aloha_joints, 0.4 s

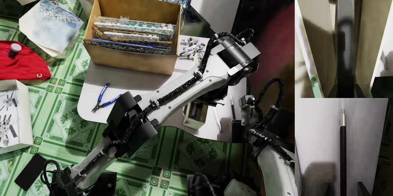R joints -28 65 20 -24 -13 -29, 206 -289 14, 43 2 -90, 5 -100 0, 35. L joints -54 138 135 -90 1 -41, 263 -147 108, -4 3 -100, -22 -97 -2, 20. Camera 56 -2 729, 32 3 -95, 3 -100 -2
[-0.943, 2.407, 2.364, -1.576, 0.011, -0.722, 0.22, -0.497, 1.129, 0.357, -0.416, -0.230, -0.503, 0.37]

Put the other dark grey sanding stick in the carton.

[-0.943, 2.400, 2.361, -1.585, 0.015, -0.722, 0.10, -0.496, 1.142, 0.349, -0.415, -0.222, -0.506, 0.37]
